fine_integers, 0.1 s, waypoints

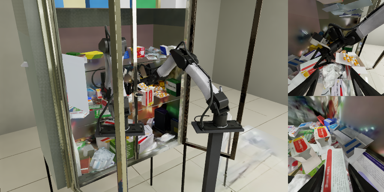R 449 197 54, 8 94 -35, 100 -9 -1, 54. L 311 186 124, 73 -68 -6, -68 -73 1, 70. Camera -898 190 525, 93 -7 -36, -7 -100 0
44852,19692,5380,-15432,-14014,-10621,5438,31088,18588,12384,18500,-7092,17261,7008

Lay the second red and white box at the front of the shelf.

44665,19625,5344,-15084,-14119,-10418,4958,31130,18676,12377,18544,-7213,17315,7012
